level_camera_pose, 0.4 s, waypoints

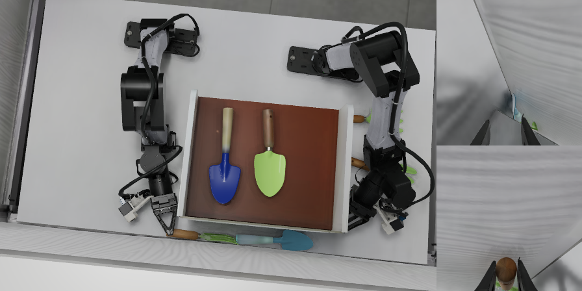R -125 1309 -12, 20 1 -98, -12 99 -1, 21. L 324 1302 4, -43 54 -72, -25 -84 -48, 31. Camera 1367, 0 99 16, 100 0 0
R469827247520501402488599499021 L581826251457554428475416452031

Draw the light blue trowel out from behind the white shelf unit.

R473826246521501402488599498000 L581826251457554428475416452030
